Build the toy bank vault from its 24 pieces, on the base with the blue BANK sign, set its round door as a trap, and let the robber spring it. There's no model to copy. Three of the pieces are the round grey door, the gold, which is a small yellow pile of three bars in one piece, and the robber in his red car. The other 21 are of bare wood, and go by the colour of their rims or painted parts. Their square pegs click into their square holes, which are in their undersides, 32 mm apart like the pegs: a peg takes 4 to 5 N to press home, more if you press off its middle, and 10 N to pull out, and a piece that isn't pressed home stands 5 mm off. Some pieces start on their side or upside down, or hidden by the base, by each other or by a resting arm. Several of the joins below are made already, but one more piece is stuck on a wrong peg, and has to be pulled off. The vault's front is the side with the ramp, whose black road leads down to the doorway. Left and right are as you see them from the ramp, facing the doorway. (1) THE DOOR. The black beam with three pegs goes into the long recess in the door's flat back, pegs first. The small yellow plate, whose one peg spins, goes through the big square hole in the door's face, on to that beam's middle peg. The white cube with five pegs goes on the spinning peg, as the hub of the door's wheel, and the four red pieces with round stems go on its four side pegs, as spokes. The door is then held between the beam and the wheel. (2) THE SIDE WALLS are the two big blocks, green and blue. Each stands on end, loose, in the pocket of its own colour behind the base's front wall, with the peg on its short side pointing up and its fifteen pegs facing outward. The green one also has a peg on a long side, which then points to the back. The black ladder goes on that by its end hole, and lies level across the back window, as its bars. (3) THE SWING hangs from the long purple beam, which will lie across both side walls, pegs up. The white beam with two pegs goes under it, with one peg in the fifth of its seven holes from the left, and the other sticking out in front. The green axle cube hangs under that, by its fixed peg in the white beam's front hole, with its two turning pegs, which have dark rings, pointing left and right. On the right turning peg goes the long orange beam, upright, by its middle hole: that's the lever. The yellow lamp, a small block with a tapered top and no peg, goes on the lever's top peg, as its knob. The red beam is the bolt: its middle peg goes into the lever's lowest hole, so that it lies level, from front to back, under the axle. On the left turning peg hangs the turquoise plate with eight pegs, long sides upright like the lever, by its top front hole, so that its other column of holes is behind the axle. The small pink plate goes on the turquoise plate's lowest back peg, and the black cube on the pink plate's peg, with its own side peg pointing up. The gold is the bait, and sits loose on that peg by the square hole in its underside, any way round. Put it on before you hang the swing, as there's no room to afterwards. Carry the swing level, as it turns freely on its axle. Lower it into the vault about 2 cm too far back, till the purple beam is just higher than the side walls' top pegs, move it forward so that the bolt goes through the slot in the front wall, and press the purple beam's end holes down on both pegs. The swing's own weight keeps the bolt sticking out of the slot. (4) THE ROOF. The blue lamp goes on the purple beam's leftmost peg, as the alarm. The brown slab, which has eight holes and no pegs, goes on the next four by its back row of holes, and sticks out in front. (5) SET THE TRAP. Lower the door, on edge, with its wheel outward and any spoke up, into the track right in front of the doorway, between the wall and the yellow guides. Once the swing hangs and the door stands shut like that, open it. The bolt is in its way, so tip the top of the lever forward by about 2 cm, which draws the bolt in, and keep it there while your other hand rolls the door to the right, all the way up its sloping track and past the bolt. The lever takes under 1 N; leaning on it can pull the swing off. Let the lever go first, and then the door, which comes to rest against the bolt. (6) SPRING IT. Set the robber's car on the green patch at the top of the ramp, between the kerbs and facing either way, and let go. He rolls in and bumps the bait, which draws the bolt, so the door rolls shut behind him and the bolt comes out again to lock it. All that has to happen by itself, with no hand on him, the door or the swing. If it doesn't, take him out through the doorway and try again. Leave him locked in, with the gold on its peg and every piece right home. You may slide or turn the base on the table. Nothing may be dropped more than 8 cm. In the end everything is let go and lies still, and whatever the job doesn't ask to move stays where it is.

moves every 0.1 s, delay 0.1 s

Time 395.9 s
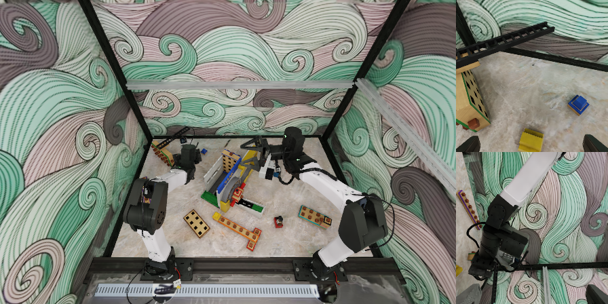C550 R512633356401501490498400507088 L443688405473546585595498531085

L461508506505476498500
L461512504505474499500
L462517502504474499500
L465516499504475500500
L467513499504476501500
